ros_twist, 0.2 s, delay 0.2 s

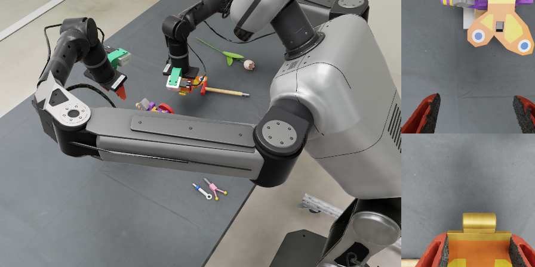R 435 -135 119, -6 0 -100, 97 24 -6, 43. L 488 129 276, 0 -27 -96, -100 8 -3, 53. Camera -115 694 983, 34 -58 -74, -86 -50 0

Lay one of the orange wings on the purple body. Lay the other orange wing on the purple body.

right_twist: {linear: {x: -0.008, y: 0.171, z: 0.078}, angular: {x: 0.16, y: -0.06, z: -0.55}}
right_gripper: {position: 0.000}
left_twist: {linear: {x: 0.000, y: 0.000, z: 0.000}, angular: {x: 0.00, y: 0.00, z: 0.00}}
left_gripper: {position: 0.054}
